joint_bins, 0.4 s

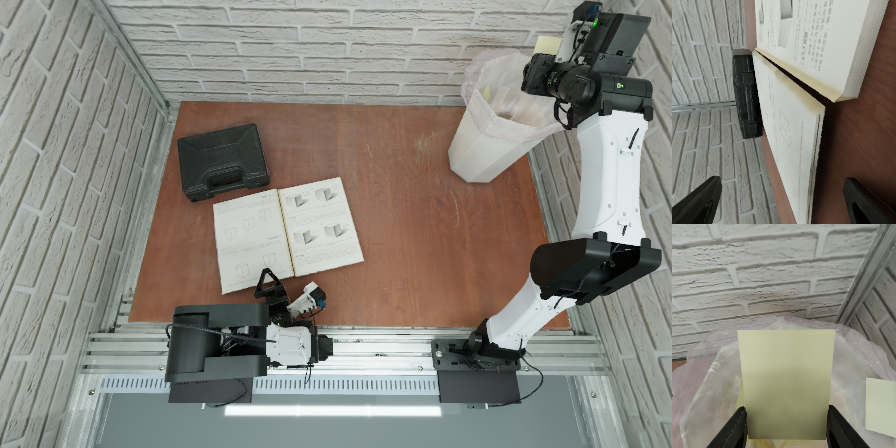R joints -9 110 124 -48 0 0, 530 -390 356, 82 -13 -56, -15 -99 0, 50. L joints -87 105 32 -54 -66 -40, 158 182 48, 89 30 -34, -32 -10 -94, 87. Camera -12 37 844, 38 -1 -92, 0 -100 2

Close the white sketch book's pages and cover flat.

128 128 129 128 128 129 223 128 129 128 127 128 127 251
